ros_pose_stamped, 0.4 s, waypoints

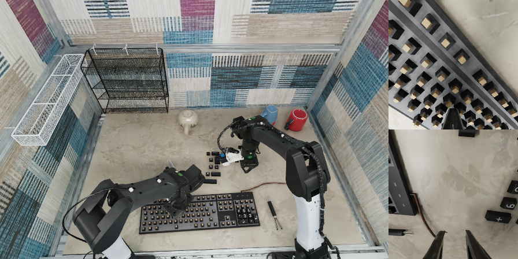R 342 -158 61, -15 -3 -99, 99 -1 -15, 27. L 182 120 29, -3 1 -100, 74 -68 -3, 0. Camera -117 55 899, 63 0 -78, -2 -100 -2
right_pose: {position: {x: 0.3425, y: -0.1582, z: 0.0605}, orientation: {x: -0.707, y: -0.704, z: 0.063, w: 0.040}}
right_gripper: {position: 0.0268}
left_pose: {position: {x: 0.1822, y: 0.1198, z: 0.0294}, orientation: {x: -0.915, y: -0.402, z: 0.009, w: 0.012}}
left_gripper: {position: 0.0000}

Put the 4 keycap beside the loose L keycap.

right_pose: {position: {x: 0.1742, y: -0.1084, z: 0.0631}, orientation: {x: -0.689, y: -0.719, z: 0.064, w: 0.058}}
right_gripper: {position: 0.0266}
left_pose: {position: {x: 0.1858, y: 0.1151, z: 0.0134}, orientation: {x: -0.917, y: -0.400, z: 0.004, w: 0.001}}
